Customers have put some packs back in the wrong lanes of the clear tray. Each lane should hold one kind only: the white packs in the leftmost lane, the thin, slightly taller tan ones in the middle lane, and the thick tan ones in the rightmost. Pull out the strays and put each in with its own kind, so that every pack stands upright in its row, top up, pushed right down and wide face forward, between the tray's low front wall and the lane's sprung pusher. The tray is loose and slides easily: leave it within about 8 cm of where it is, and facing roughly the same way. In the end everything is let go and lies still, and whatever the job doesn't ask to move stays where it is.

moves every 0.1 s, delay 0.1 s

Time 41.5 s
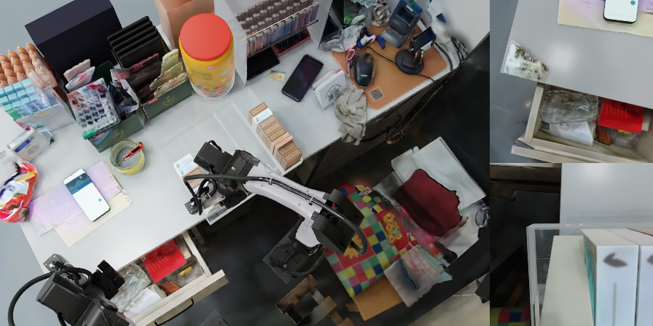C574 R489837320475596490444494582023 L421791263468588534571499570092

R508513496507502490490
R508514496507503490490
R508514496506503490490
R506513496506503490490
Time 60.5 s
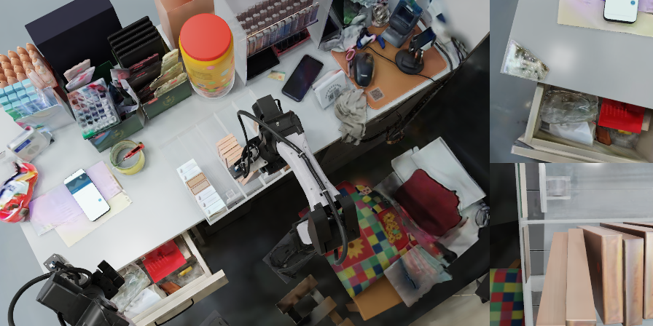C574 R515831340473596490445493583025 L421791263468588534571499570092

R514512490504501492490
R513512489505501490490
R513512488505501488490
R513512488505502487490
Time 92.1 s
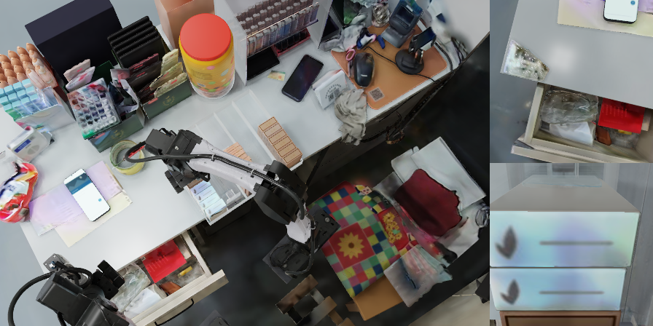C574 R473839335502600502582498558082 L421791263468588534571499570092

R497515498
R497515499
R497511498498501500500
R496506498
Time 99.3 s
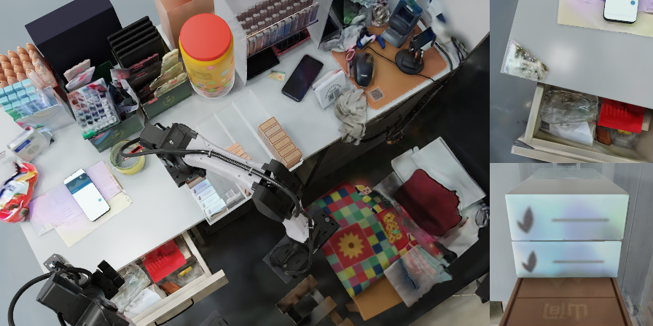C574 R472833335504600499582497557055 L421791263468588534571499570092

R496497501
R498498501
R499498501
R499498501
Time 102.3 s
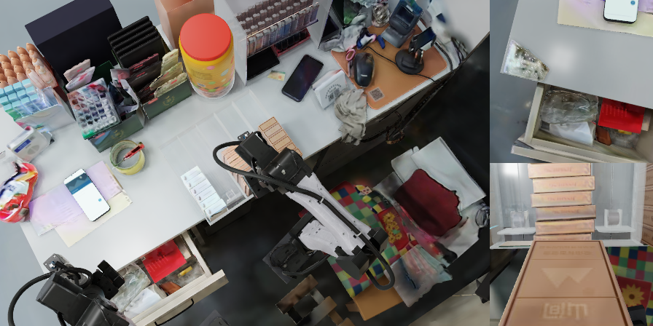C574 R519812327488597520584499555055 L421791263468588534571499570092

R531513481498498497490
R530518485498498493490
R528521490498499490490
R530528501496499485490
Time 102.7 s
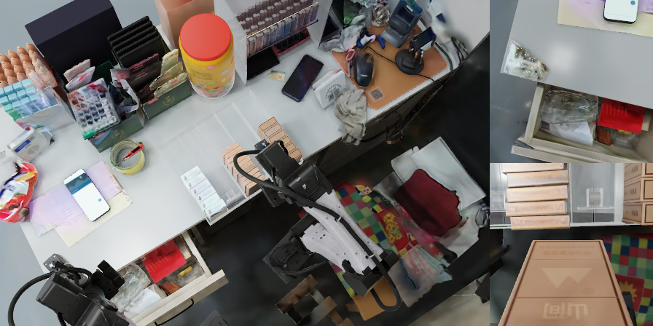C574 R527813323488597523584497555055 L421791263468588534571499570092

R535532510496500482490
R538531517496499480490
R538530520495497480490
R529523512494496484490
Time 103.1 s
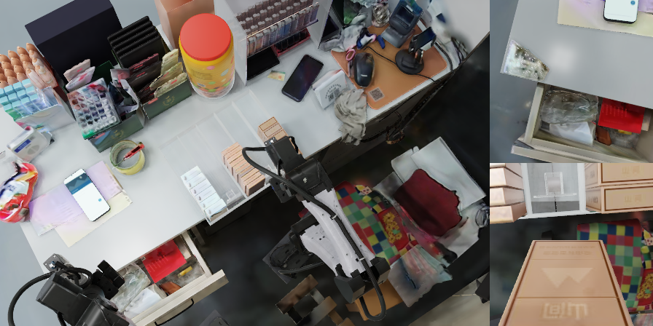C574 R536819328501597523585487551055 L421791263468588534571499570092

R528524511494495484490
R530525514494496484490
R522528518494497486490
R510528518493497488490
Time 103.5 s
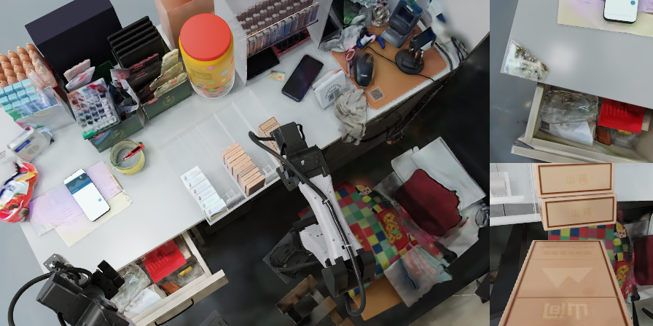C574 R544825338514597521582476552055 L421791263468588534571499570092

R497520519494497492490
R492513518496498494490
R488505520499499497490
R490499516
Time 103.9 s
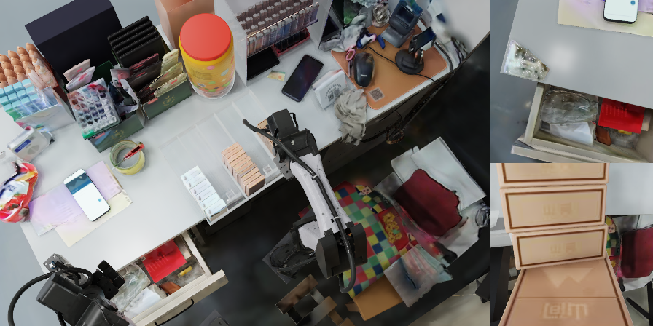C574 R543830343520597516579474555055 L421791263468588534571499570092

R490498516
R490499514
R489500515
R491500513
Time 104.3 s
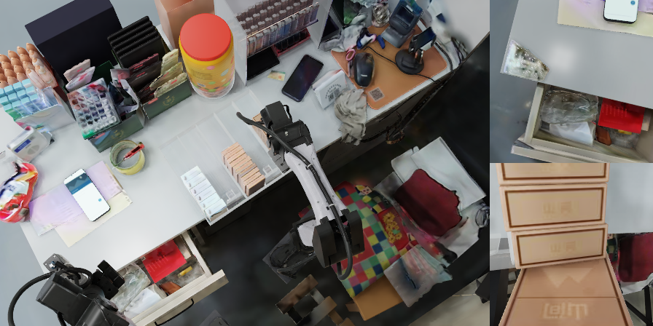C574 R540830348520597516579474556055 L421791263468588534571499570092

R492500510
R493500509
R493500509
R493500509
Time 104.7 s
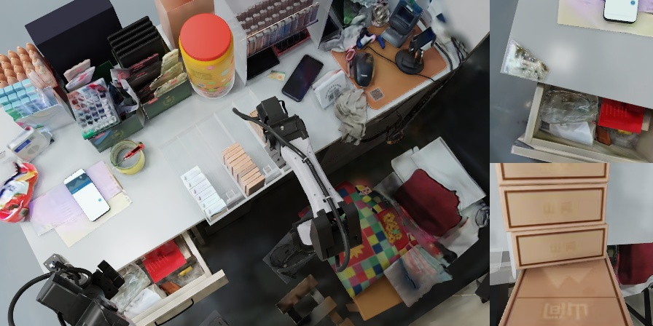C574 R538830351520597516579474555055 L421791263468588534571499570092

R492500509
R494500507
R495500505
R496500503
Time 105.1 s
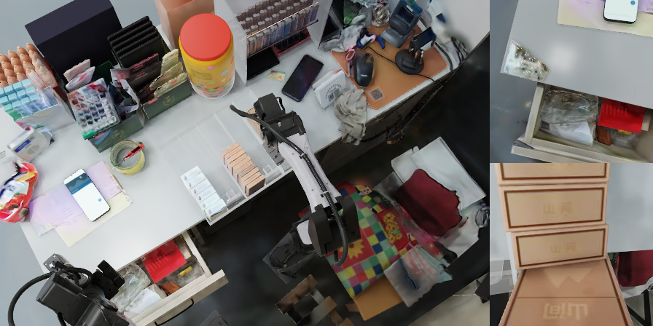C574 R537831353520597516579474555055 L421791263468588534571499570092

R497500503
R497500503
R497500503
R497500503
R497500503
R497500502
hold
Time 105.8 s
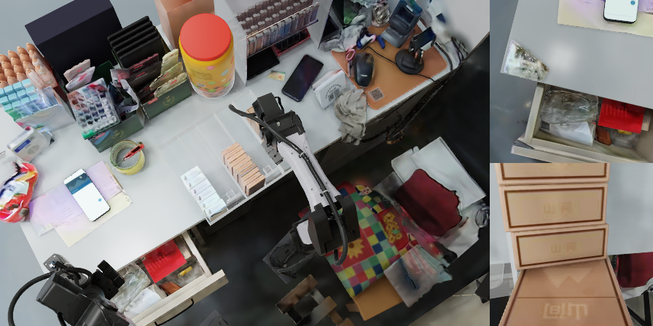C574 R536831353521596517579473555055 L421791263468588534571499570092

hold
hold
hold
R500503500
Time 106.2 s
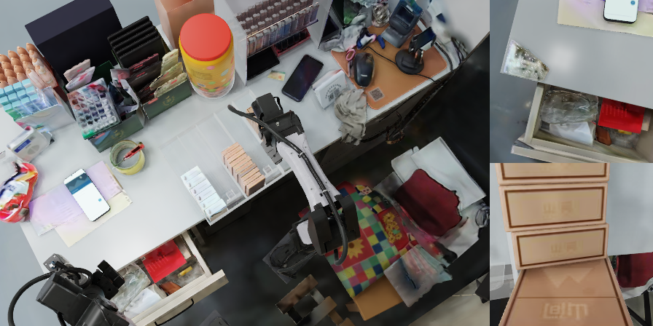C574 R536831353521596517579473555055 L421791263468588534571499570092

R500506499
R501509498
R503512495
R504515492496500498490
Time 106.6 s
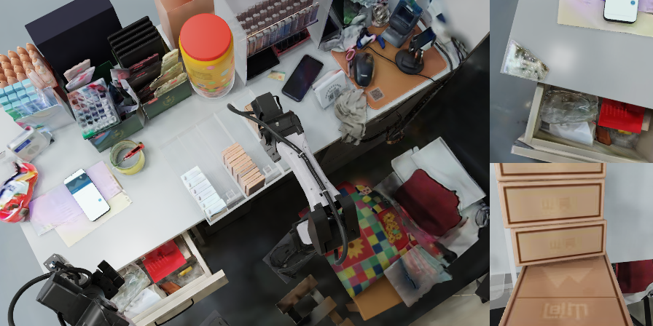C574 R535831355519596520580473554055 L421791263468588534571499570092

R505518489495500498490
R505519488495500498490
R505520488494500497490
R506520487494500497490
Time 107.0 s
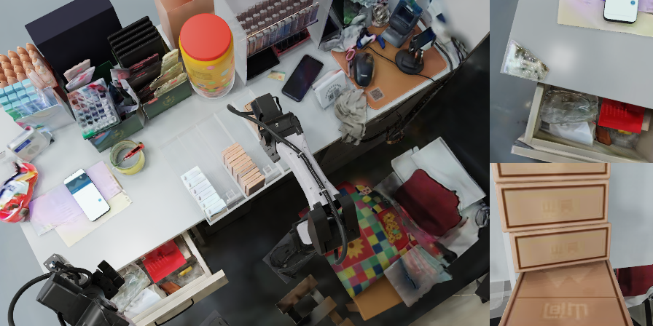C574 R535833356519596521580472553055 L421791263468588534571499570092

R506519487494500497490
R505516487495500498490
R505513486495499498490
R502511485495499498490
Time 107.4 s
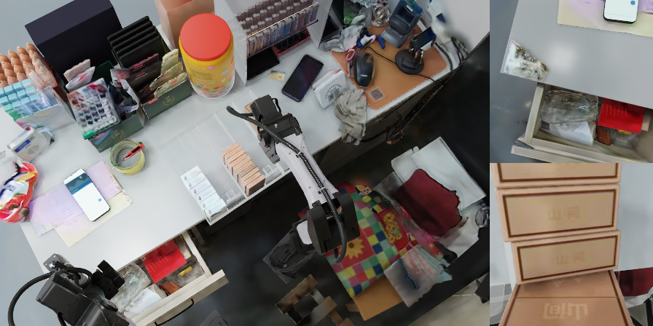C574 R535835355520596520580472553055 L421791263468588534571499570092

R500510483495499498490
R499509482495500498490
R499508481495500498490
R500507481495501498490
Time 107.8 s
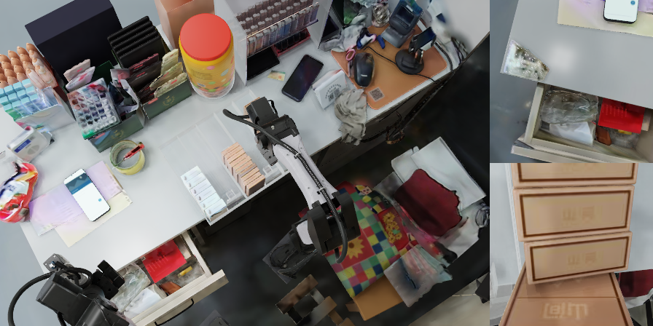C574 R533835354520596520579472554055 L421791263468588534571499570092

R502507483495501498490
R502507484496501498490
R501507484496500498490
R501507484496500498490
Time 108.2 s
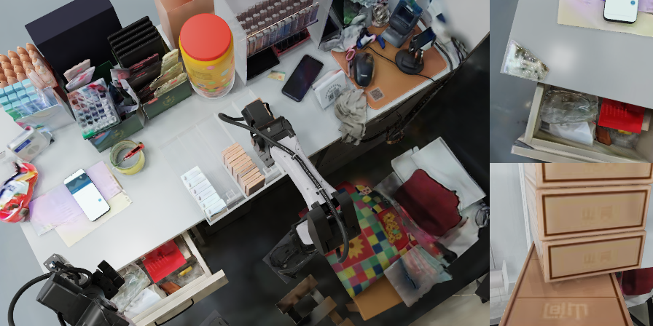C574 R531835353520596520579472554055 L421791263468588534571499570092

R503510483497500500490
R505513483498499501490
R506515482498498502490
R508514483496498504490
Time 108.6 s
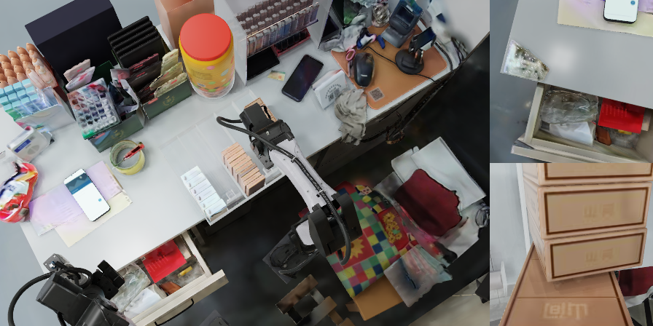C574 R531836352521595523579469553055 L421791263468588534571499570092

R509513484493498506490
R510514484491498508490
R510515484490498509490
R510514483491497509490
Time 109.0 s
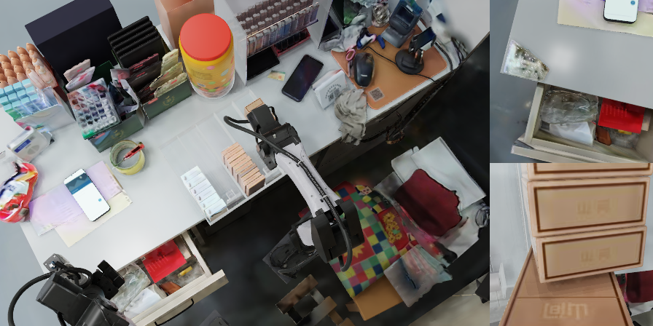C574 R533837352516596523581474552055 L421791263468588534571499570092

R508512484492496507490
R507512485492496507490
R508512486491496507490
R509513486491497507490
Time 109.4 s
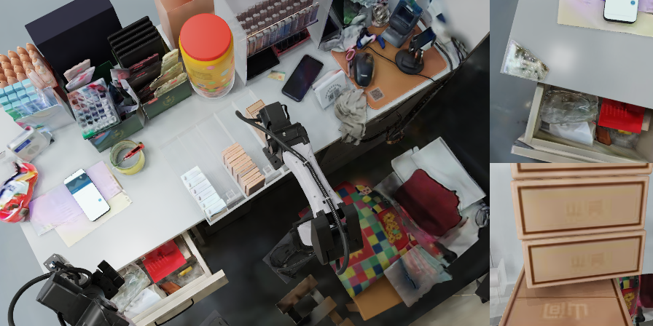C574 R535838352509598519583482553055 L421791263468588534571499570092

R509514486491496507490
R509515486490496507490
R509516486490496508490
R507516486490496507490
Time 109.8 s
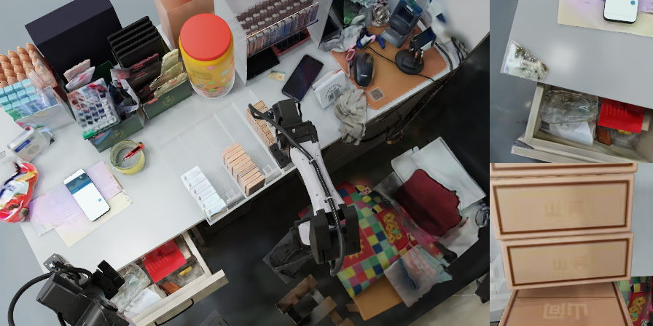C574 R537839352501599516584490554055 L421791263468588534571499570092

R507517486492496504490
R507518486493497502490
R508519486493498501490
R508518486493498501490
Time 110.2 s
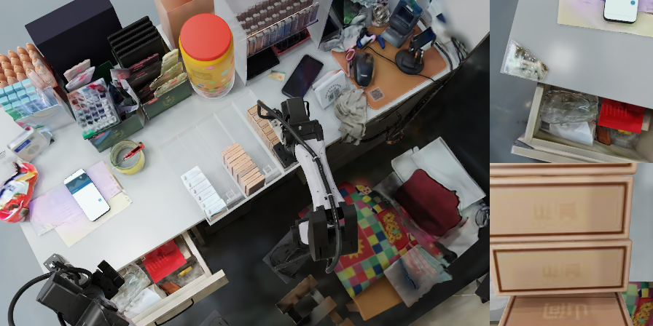C574 R538841352497599513583495555055 L421791263468588534571499570092

R507516486494498500490
R506514486494499500490
R506512486494499499490
R506512486494499499490
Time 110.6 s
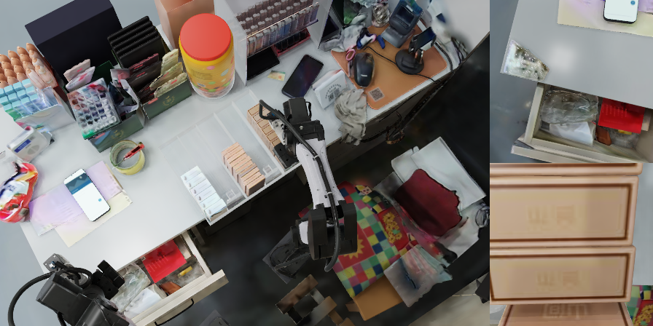C574 R539842352496599512583497556055 L421791263468588534571499570092

R506512486494499499490
R506512486494499499490
R506512486494499499490
R506512486494499499490
R506512486494499500490
R506512486494499500490
R505511486495499499490
R505511486495499499490
R505511486494499499490
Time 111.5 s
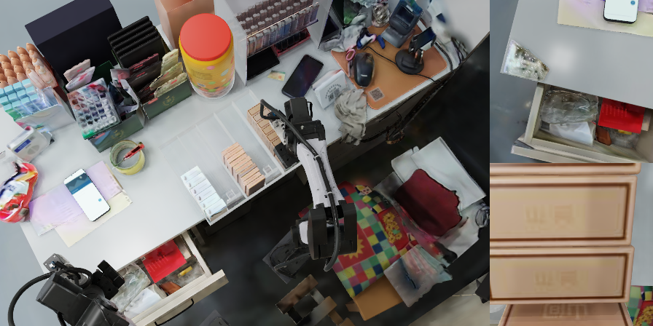C574 R539842352495599512583497556055 L421791263468588534571499570092

R505511486494499499490
R505511487495499499490
R505511487495499499490
R505511486494499499490
R505511486494499499490
R505511487495499499490
R505511487495499499490
R505511486495499499490
R505511486494499499490
R505511486495499499490
R505511487495499499490
R505511486495499499490
R505511486494499499518
R505511486494499499518
R505511487495499499515
R504510488495500499500
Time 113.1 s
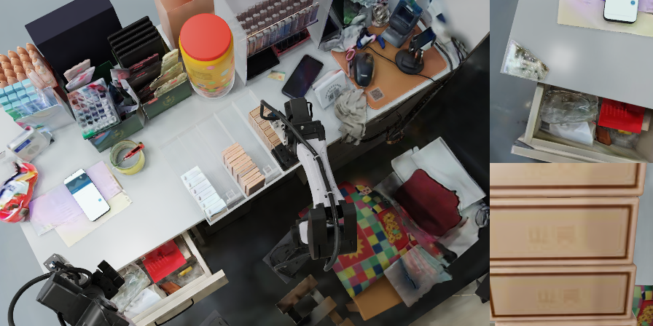C574 R539842352495599512583498556071 L421791263468588534571499570092

R504509488495500499500
R504509489495500499500
R502496496498500500500
R499483503501500500500
R498465503
R498452502502500501500
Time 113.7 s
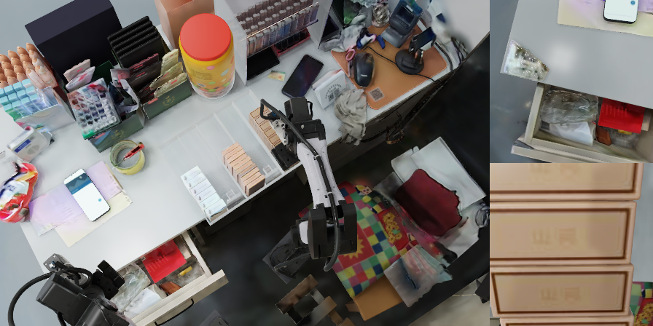C574 R539839352495599511582498556071 L421791263468588534571499570092

R493451494504500503500
R486454488507500505500
R478456480509500507500
R472456476511501509500
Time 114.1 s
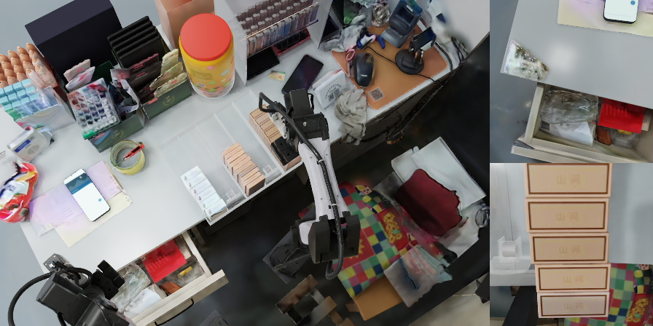C574 R536823350493598518582495557071 L421791263468588534571499570092

R470457473511501511509
R471459472510502512509
R471459471509503512500
R471460471509503512500
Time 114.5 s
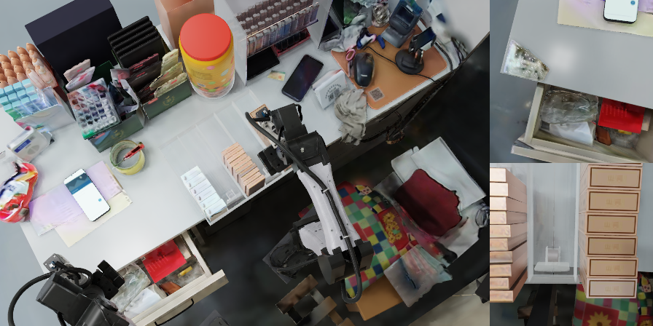C574 R527810344484594530581495559079 L421791263468588534571499570092

R473461472509504511500
R477461473509505510500
R484467478507507508500
R490474484506508507500
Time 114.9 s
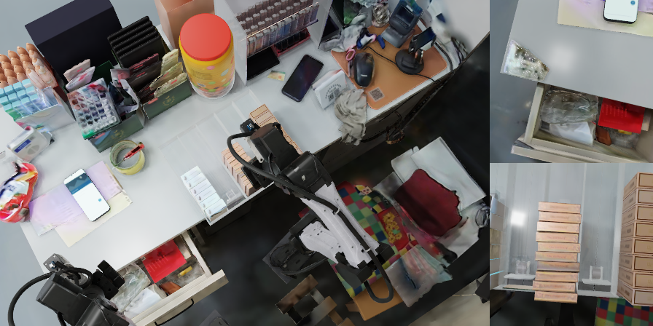C574 R514797335471587539578499563079 L421791263468588534571499570092

R499486492503508504500
R505495497501507501500
R508499498501506499500
R507499497501503499500
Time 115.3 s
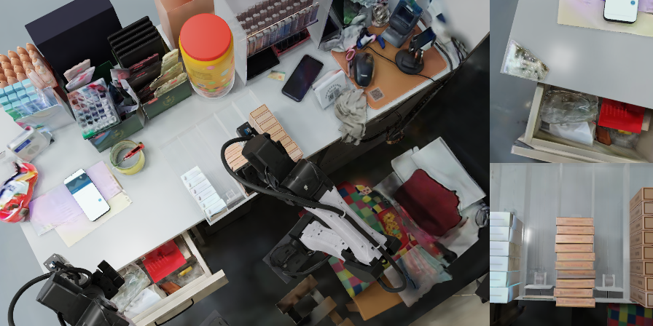C574 R511792333468584543581500559079 L421791263468588534571499570092

R506499497
R506500498
R506500497
R506500497
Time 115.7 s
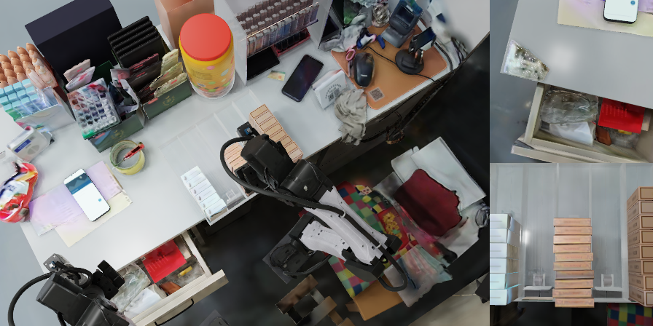C574 R512792333469584544582500557079 L421791263468588534571499570092

R506500497
R506500497
R506500497
R506500497
R505500497
R503500498
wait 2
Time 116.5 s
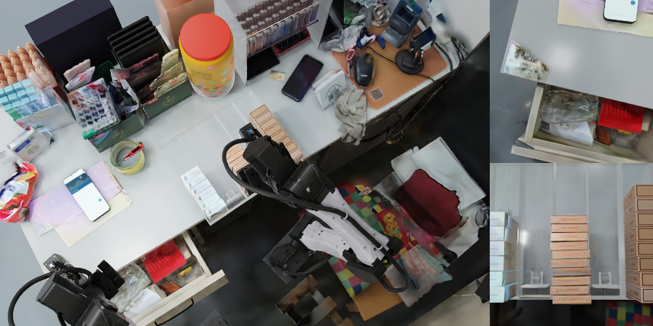C574 R513792332470584545582499557079 L421791263468588534571499570092

hold
hold
hold
hold
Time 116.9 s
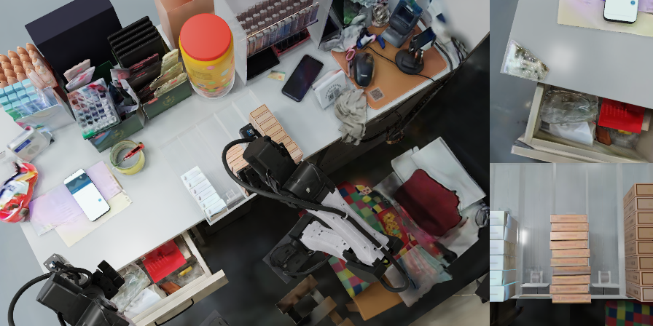C574 R513792332470584545582499557079 L421791263468588534571499570092

hold
hold
hold
hold
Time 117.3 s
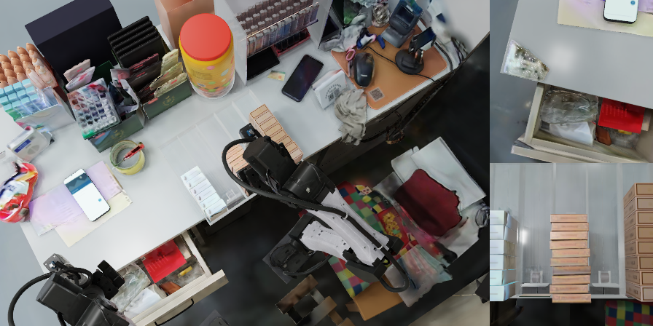C574 R513792332470584545582499557079 L421791263468588534571499570092

hold
hold
hold
hold
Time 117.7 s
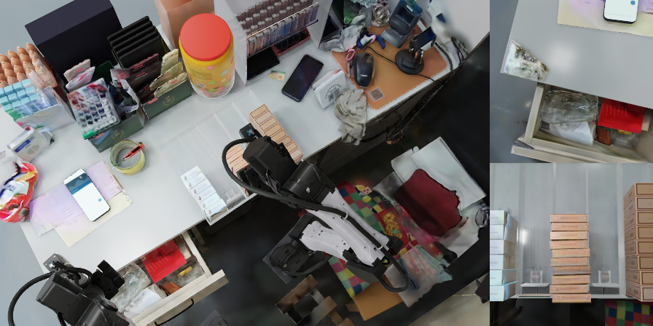C574 R513792332470584545582499557079 L421791263468588534571499570092

hold
hold
hold
hold
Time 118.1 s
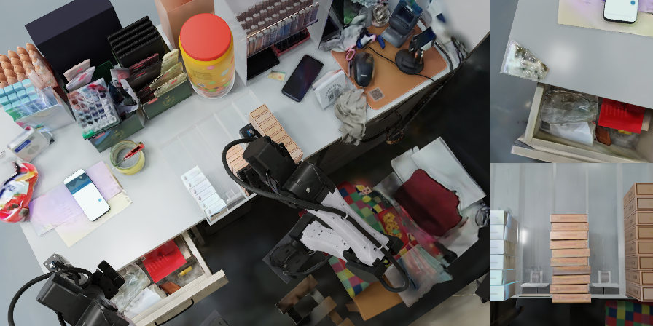C574 R513792332470584545582499557079 L421791263468588534571499570092

done
